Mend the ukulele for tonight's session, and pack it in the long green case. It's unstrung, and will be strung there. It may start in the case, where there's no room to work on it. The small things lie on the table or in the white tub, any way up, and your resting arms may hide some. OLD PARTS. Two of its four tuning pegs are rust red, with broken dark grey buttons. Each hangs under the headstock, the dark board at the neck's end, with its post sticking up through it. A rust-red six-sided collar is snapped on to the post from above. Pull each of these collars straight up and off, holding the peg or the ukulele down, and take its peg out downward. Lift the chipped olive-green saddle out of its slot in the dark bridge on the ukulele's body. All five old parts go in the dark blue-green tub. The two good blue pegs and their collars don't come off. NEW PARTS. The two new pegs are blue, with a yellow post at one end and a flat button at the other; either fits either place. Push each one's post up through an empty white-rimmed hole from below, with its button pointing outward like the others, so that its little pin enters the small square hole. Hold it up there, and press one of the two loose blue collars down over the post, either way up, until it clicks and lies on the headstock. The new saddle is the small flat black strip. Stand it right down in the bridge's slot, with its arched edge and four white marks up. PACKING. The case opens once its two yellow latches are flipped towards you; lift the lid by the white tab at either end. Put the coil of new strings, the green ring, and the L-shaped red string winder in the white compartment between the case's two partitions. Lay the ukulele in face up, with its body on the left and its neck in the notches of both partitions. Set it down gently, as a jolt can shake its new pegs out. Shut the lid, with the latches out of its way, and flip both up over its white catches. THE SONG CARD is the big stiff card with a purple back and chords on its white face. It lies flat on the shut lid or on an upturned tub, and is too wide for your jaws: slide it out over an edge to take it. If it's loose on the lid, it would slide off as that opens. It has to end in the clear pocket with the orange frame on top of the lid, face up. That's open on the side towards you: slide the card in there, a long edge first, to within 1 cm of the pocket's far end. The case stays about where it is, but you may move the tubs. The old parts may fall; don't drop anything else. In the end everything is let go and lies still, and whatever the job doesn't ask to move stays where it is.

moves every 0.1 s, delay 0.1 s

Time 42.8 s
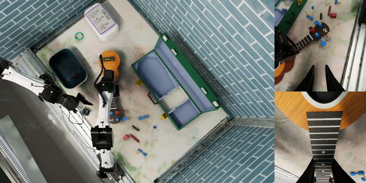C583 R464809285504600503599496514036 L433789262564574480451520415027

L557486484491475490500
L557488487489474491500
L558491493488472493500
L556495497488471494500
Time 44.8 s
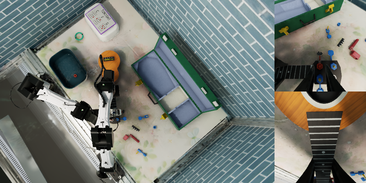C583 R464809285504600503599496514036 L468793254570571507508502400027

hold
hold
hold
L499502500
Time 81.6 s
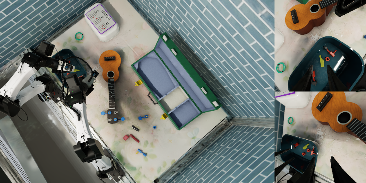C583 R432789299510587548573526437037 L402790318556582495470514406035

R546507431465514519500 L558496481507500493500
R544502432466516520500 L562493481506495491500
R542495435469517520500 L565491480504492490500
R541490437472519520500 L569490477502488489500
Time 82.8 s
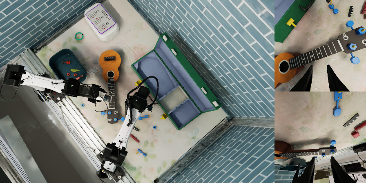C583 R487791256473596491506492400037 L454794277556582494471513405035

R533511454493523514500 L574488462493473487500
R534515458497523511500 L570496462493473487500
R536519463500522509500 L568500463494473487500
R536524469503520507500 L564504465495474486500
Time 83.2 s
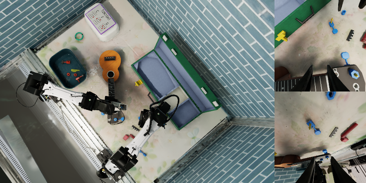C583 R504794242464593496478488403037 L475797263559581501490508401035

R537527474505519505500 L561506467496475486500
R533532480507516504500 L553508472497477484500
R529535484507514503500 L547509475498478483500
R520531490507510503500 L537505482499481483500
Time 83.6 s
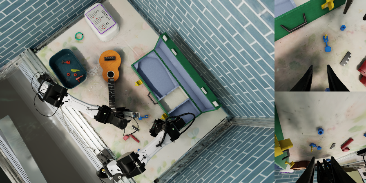C583 R521801233468594510457494410037 L492805250563578509508505400035

R514527495506507503500 L533499486499484483500
R501518499505503505500 L525489493499488484500
R492513500503501507500 L520482497499490486500
R485509500502500508500 L516479498499492487500
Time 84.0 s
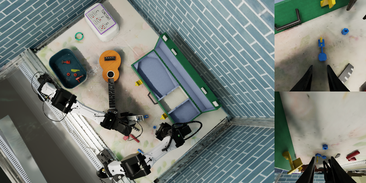C583 R530808231473595517449501414037 L497812246565574516518505402035

R483507499501500509500 L514480497499494488500
R482507498500500509500 L512484498500495489500
R482507497500500509500 L511485498500495490500
R483507497499500508500 L509487498500496491500
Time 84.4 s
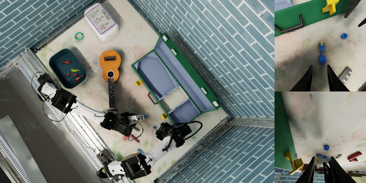C583 R530808232472594519449502414037 L499810246568572517521503402035

R487504497499500506500 L507490498500497494500
R492501498500500504500 L505493499500498496500
R496499499 L503496501
R498499499
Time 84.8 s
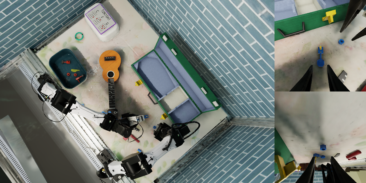C583 R526810232467593519449499414037 L501807245572567519524502403035

hold
L499502500
L499502500
L499502500
L499502500
L499502500
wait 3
R500506501499499500493 L502507500
R499511501499499500493 L504512501
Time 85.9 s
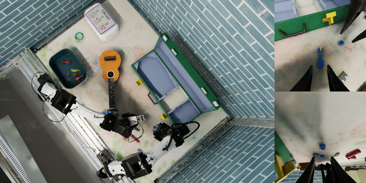C583 R525809231466592519449499414036 L501807246572567520525502403035

R498515501 L505515501500502501500
R500513502 L505510500
R502511503 L506505499
R503510505501499497500 L507503499498502498500
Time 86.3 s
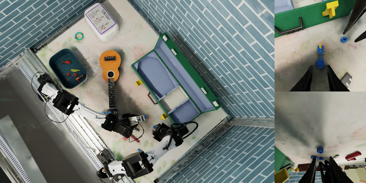C583 R524812231464592518449497414031 L501811245571568520524503403035

R502511504501499497500 L508504500498502498500
R502512505 L508506501
R502511505 L508508502
R503509506 L507506502
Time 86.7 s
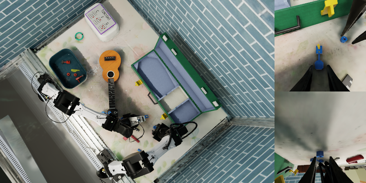C583 R524815231465592518449497414031 L502813245571568519523502403035

R503507505 L507502502
R503505505 L506498501
R502503504 L505498501
R502503504 L505498502
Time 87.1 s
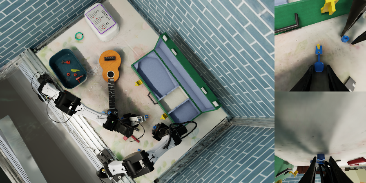C583 R524816231465592518450498414031 L503815245571568519523502403035

R502502504 L505498502
R502502504 L504498502
R502502503 L503499500
R502502502
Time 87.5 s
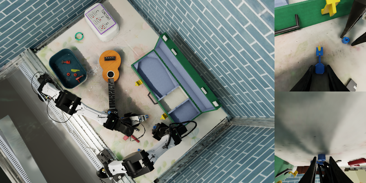C583 R524817232466592518450499413031 L504814246572567518523502403035

hold
hold
hold
hold
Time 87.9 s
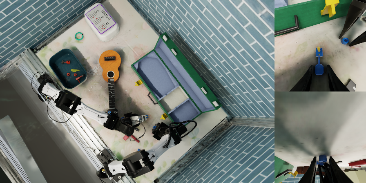C583 R524817232466592518450499413031 L504814246572567517522501403035

hold
R500499500499500500470 L499500500501500500464
R500499500499499500470 L499500500500500500464
R501499499499499500485 L499500500500500500479
R501499499500500500485 L499500500500500500479
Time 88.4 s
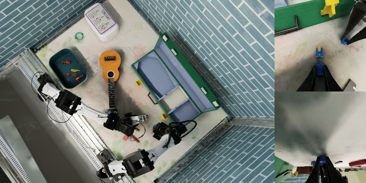C583 R524817232466592518450499413016 L504814246572567517522501403021

R501499499500500500485 L499500500500500500479
R501492499 L499493500
R501484499 L499485500
R501480499 L500480500
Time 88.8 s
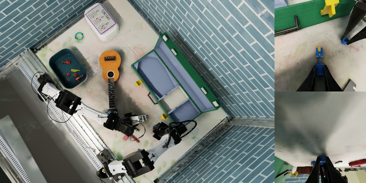C583 R524817232466592518451499413016 L504814246572567517522501403021

R500478499 L500476501
R490476501501499501490 L484463498501503501490
R482472503501498502490 L466451496502507503490
R471467506502496502490 L445440494501510503490
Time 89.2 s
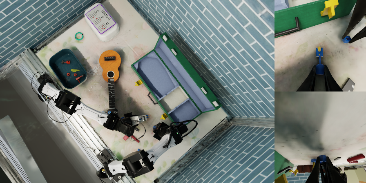C583 R523814232464592516451496413016 L503812246571568518522503402021

R464463509503495502490 L432433488499512501490
R456463509504495504490 L424441485497512500490
R451466508504495506490 L420454485496511500490
R448469507504495507490 L416471489495510501490
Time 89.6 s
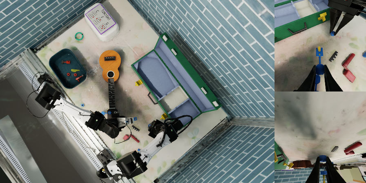C583 R514806235462591514458497409016 L483794242572569509510502401021

R448469508504495507490 L414481492494509502490
R447469508505494507490 L414490495494507502490
R447469508505494506490 L415494496493506503490
R447471506505493506490 L420503499495505503490
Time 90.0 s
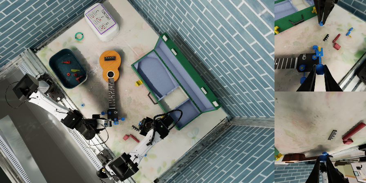C583 R500799238457589512466497406016 L456788239571570497498498400021

R447472506505493506490 L425511504497504504490
R449474505505492505490 L439517510500500503490
R449476504505492505490 L451521515502497502490
R451478503505491504490 L473520519504492499490
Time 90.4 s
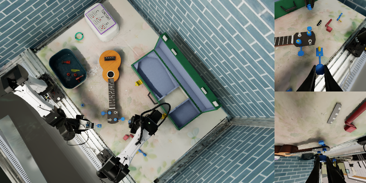C583 R485792241453588510477499403016 L433791236568572488488495401021

R452481502504491504490 L488520522505489496490
R455485501504490502490 L507517522505486493490
R457489500503490501490 L519518520505484491490
R462494499502490499490 L520520516504488493490
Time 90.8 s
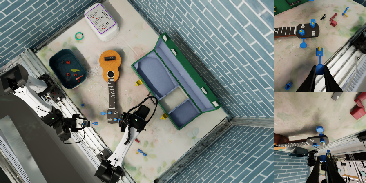C583 R471788242452588505491501400016 L430797239570571495495499400021

R467498500502490498490 L516518514502491494490
R475504499501490495490 L512516513501494495490
R481509499501491492490 L509518512501496496490
R490511499500493491490 L508520512502496497490
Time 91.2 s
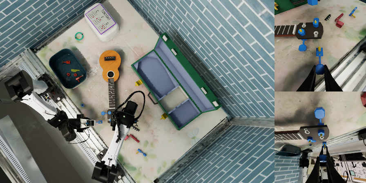C583 R461789242454589497505500400016 L434804240573568500501500400021

R496512499500495491490 L508521511502497498490
R501508500501498493490 L506514510502498498490
R502506499501499496490 L503507510502498498490
R501503499 L500502510502498498490
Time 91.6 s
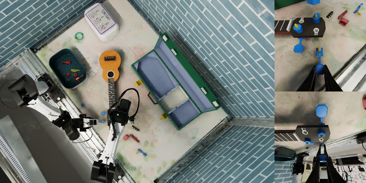C583 R459792242461592493512498401016 L437809240574568501502499400021

L499502510502498499490
L498503511503498500490
L497504512504498500490
L498503511503498500490
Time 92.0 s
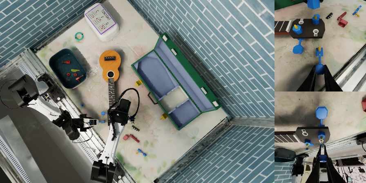C583 R459793242462592493512497401016 L437809240574567501502498400021

L499502508503499500490
R500497501 L500500505
R500497500 L500498502
R500497500
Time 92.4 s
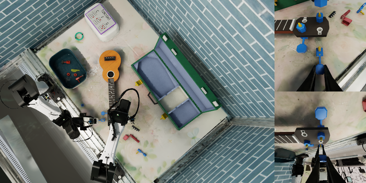C583 R459793242462592493512498401016 L437810243574567503503501400021

hold
hold
hold
hold
